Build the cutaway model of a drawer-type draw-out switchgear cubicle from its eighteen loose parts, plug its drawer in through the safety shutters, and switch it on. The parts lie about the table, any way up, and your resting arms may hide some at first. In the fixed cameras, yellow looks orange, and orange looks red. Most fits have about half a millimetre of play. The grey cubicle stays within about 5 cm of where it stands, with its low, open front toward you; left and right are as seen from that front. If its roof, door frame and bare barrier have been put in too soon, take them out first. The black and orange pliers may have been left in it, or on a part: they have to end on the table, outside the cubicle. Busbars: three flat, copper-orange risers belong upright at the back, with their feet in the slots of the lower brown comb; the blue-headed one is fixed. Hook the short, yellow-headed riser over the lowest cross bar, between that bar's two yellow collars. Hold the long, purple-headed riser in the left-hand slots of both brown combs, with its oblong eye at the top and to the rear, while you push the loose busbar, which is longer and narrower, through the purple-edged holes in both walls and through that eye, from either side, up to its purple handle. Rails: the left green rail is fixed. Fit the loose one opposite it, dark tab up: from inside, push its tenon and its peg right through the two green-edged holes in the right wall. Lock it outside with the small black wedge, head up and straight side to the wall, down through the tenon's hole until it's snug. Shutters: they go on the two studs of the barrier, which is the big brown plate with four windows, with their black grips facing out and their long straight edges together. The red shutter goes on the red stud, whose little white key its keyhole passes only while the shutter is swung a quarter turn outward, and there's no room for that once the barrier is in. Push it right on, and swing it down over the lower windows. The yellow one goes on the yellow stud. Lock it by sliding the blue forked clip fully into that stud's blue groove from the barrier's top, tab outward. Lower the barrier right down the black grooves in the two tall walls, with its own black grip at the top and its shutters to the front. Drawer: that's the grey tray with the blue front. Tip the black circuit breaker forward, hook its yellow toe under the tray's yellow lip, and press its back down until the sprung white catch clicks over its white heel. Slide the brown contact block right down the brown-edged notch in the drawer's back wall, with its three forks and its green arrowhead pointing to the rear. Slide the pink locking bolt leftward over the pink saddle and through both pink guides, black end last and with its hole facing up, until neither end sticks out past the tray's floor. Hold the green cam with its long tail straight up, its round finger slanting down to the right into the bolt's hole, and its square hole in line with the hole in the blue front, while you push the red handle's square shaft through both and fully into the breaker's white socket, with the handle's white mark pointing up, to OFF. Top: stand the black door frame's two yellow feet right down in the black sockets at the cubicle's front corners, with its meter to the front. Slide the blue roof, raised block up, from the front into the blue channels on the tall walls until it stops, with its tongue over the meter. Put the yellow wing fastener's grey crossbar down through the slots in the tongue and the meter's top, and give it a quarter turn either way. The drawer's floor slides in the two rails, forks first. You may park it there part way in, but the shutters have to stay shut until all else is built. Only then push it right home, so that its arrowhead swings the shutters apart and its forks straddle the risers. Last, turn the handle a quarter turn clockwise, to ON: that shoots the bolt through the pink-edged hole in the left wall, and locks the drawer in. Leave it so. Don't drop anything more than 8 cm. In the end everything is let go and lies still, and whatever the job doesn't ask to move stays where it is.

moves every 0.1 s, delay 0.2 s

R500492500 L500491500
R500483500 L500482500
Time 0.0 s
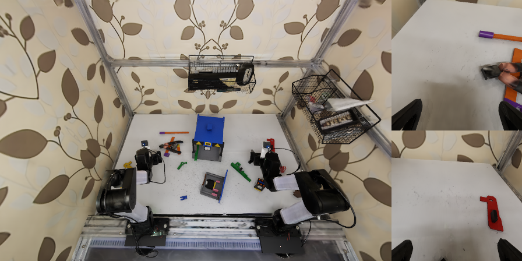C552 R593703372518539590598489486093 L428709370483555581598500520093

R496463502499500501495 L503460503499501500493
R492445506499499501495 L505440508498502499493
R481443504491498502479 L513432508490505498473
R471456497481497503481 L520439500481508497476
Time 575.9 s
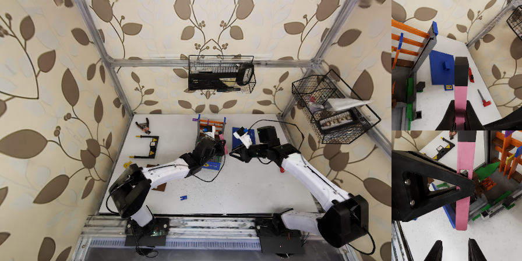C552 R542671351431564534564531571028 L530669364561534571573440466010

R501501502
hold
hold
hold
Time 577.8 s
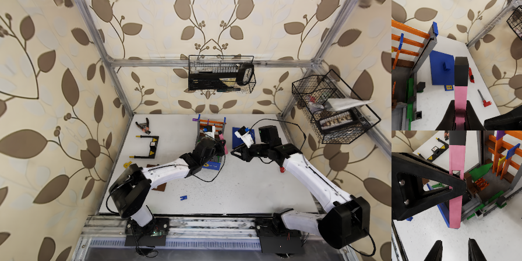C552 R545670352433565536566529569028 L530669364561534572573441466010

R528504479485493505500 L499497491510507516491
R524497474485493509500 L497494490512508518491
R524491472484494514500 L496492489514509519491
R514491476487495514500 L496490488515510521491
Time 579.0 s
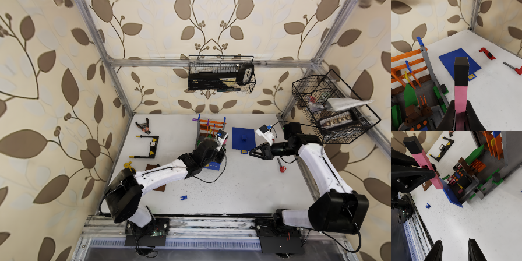C552 R563667348424561522560553561028 L530666357558542569575505434010

R496505494497498502500 L492491492515513523491
R498504496 L491490493515513523491
R500503498 L490489494515514523491
L491490495515514523491
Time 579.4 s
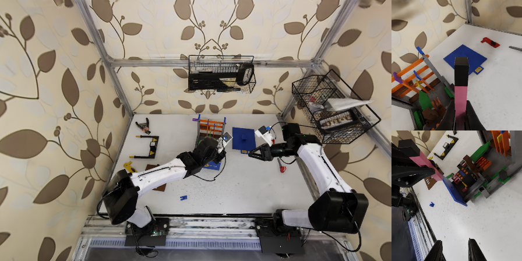C552 R562668346422560518557556560028 L529664356557545569563530428010

L493491495515515523491
L497496493514516523491
L500499493514516523491
L506506495513516523491
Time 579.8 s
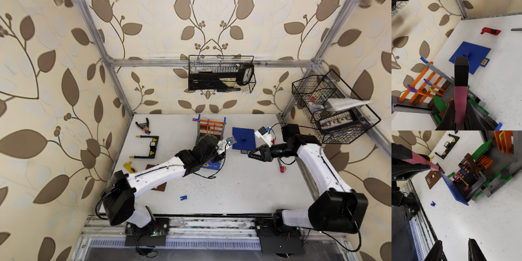C552 R562668346422560518556556561028 L529661356556547568545552427010

L512513497513516523491
L518524498512516524491
L521531497512516524491
L514523497509512518491
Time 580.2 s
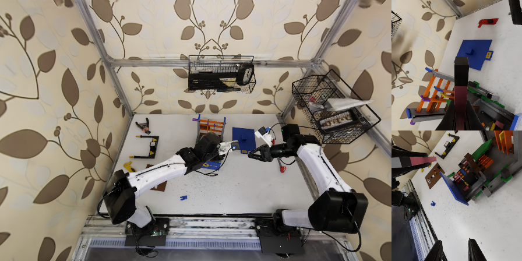C552 R562668346422560518556556561028 L532662356556549567522569431010

L512517498509510515491
L512510500509509512491
L514511500509509511491
L512511500507508509491
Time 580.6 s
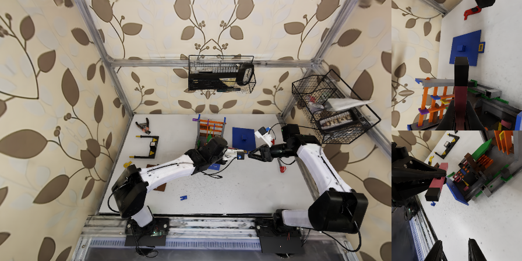C552 R562668346422560518556556561028 L537669355554554565502576435010

L510510499506507507491
L509506499505506506491
L510505499505505505491
L510506499505505505491
